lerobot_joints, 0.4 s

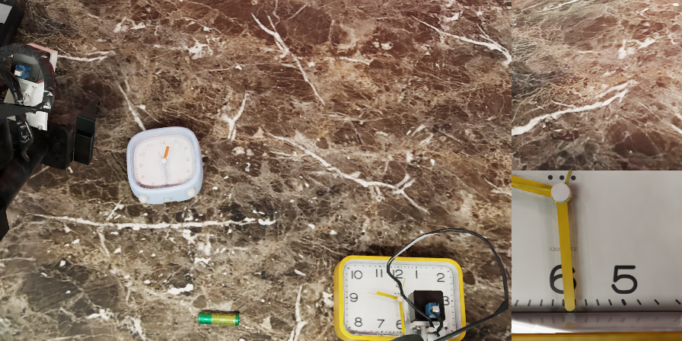R joints 46 63 22 -31 14 32, 163 -185 16, 38 7 -92, 22 -97 2, 95. L joints 0 91 21 40 -3 7, 373 311 54, 86 4 -51, -3 -99 -13, 95. Camera 124 -13 754, 30 8 -95, 25 -97 0
{"right_j1.pos": 46.2, "right_j2.pos": 62.7, "right_j3.pos": 21.8, "right_j4.pos": -31.0, "right_j5.pos": 13.5, "right_j6.pos": 31.6, "right_grip.pos": 99, "left_j1.pos": 0.2, "left_j2.pos": 91.0, "left_j3.pos": 21.0, "left_j4.pos": 40.1, "left_j5.pos": -3.1, "left_j6.pos": 7.5, "left_grip.pos": 99}

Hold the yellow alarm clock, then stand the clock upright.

{"right_j1.pos": 46.2, "right_j2.pos": 63.1, "right_j3.pos": 23.5, "right_j4.pos": -30.5, "right_j5.pos": 13.4, "right_j6.pos": 31.7, "right_grip.pos": 100, "left_j1.pos": 0.2, "left_j2.pos": 91.0, "left_j3.pos": 21.0, "left_j4.pos": 40.1, "left_j5.pos": -3.1, "left_j6.pos": 7.5, "left_grip.pos": 99}
